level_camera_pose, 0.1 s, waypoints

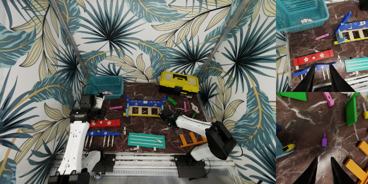R 302 837 356, 39 85 35, 80 -13 -59, 35. L -225 657 366, 11 83 55, 98 -1 -19, 38. Camera 893, 2 78 63, 100 -2 0
R576709339539585535580487441035 L444664342511583555598499481038

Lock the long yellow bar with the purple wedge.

R576709341547576545572496431034 L444664342512583555598499481038
